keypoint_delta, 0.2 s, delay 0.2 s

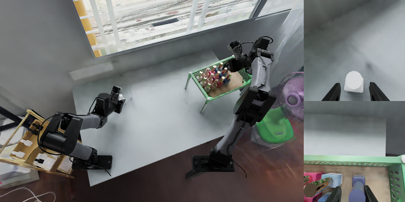R 418 767 638, -31 78 55, 89 4 45, 34. L -189 904 494, 36 56 75, 91 0 -43, 43. Camera 962, -1 88 47, 100 1 0

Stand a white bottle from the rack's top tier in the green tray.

R504493504499497505507494509 L500488502507487507499486511
